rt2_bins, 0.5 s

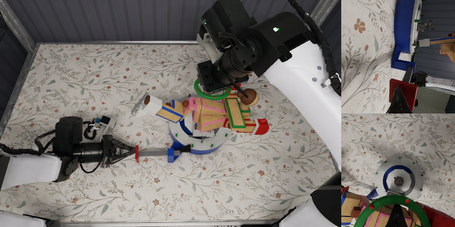R 345 -107 261, 40 14 -91, 34 -94 0, 0. L 238 108 60, 16 -93 -33, 4 -33 94, 0. Camera 3 4 709, 49 -2 -87, -1 -100 2

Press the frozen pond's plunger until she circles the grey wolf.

0 128 128 128 128 128 128 255 128 136 128 128 128 128 255
